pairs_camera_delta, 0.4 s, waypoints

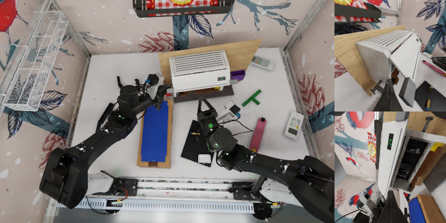R 132 -45 688, -21 -91 35, 24 29 92, 0. L 5 -98 731, 79 -51 35, 62 70 -37, 0. Camera 853, -8 -39 -92

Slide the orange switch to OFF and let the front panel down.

R: position x=+22 y=+5 z=+23 rotation rx=+1.0 ry=+22.9 rz=-5.3 | L: position x=-3 y=-25 z=+13 rotation rx=+0.8 ry=+0.6 rz=+0.5
